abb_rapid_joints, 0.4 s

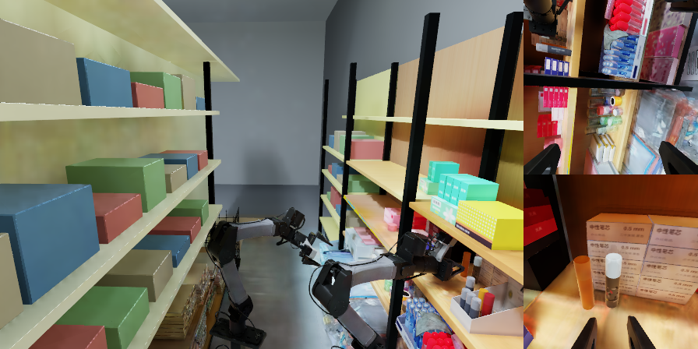R joints -46 50 48 -5 14 0, 209 -496 69, 50 -85 -14, -86 -51 3, 30. L joints -32 72 66 -31 47 103, 224 -53 15, 7 -90 -43, -31 39 -87, 92. Camera -841 -213 574, 91 37 -21, 38 -93 0
T_ROB_R: MoveAbsJ [-45.7,50.3,47.6,-4.7,14.0,-0.2], vmax, fine, tool0;
T_ROB_R: g_MoveTo 29.5;
T_ROB_L: MoveAbsJ [-32.5,71.6,65.5,-30.9,46.9,103.0], vmax, fine, tool0;
T_ROB_L: g_MoveTo 91.8;

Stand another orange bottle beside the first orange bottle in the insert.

T_ROB_R: MoveAbsJ [-48.6,55.2,51.1,-0.3,1.3,-0.8], vmax, fine, tool0;
T_ROB_R: g_MoveTo 28.6;
T_ROB_L: g_MoveTo 91.6;
